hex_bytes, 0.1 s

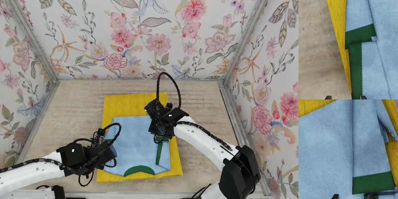R 49 721 417, -8 91 40, 94 20 -27, 28. L -218 734 312, -7 82 57, 96 21 -18, 28. Camera 877, 0 77 64, 100 0 0

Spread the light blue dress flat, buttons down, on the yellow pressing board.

80A807855807805804B528088188668237F07CBB2D
